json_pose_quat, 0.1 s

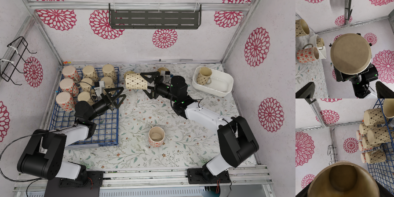R 389 0 268, 56 82 -9, -15 -1 -99, 78. L 337 101 248, 55 -83 12, -23 0 97, 91. Camera -104 0 913, 52 -2 -85, -3 -100 1
{"right": {"position": [0.389, 0.000, 0.268], "rotation": [0.653, -0.693, 0.260, -0.161], "gripper": 0.078}, "left": {"position": [0.337, 0.101, 0.248], "rotation": [0.694, 0.649, 0.130, 0.285], "gripper": 0.091}}

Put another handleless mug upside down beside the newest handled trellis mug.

{"right": {"position": [0.391, -0.001, 0.265], "rotation": [0.648, -0.696, 0.264, -0.162], "gripper": 0.037}, "left": {"position": [0.350, 0.077, 0.256], "rotation": [0.692, 0.645, 0.133, 0.294], "gripper": 0.092}}
